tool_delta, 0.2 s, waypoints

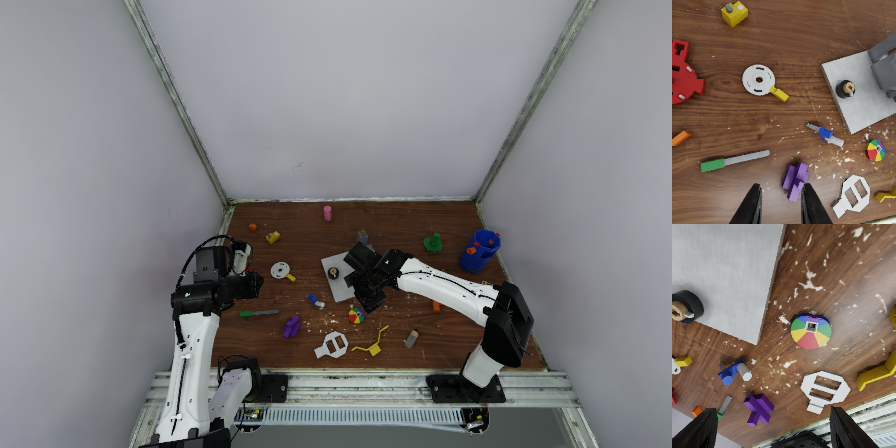R 54 773 356, -23 96 14, 53 24 -81, 76. L -238 679 358, 23 80 56, 97 -22 -8, 28. Camera 910, -1 77 64, 100 2 0

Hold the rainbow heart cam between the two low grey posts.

R498509522485508507501 L515495494501515521501
